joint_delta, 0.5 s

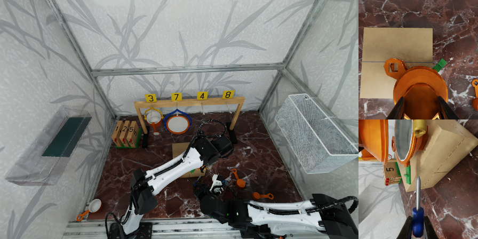R joints 80 70 33 -1 39 109, 162 -5 135, 72 49 -49, -33 -38 -86, 12. L joints -60 118 120 -79 -26 -62, 280 -41 195, 47 4 -88, 9 -100 1, 42. Camera -54 50 869, 65 1 -76, -2 -100 -3

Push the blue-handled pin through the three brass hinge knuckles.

R500500500500500500488 L499497477519496503458
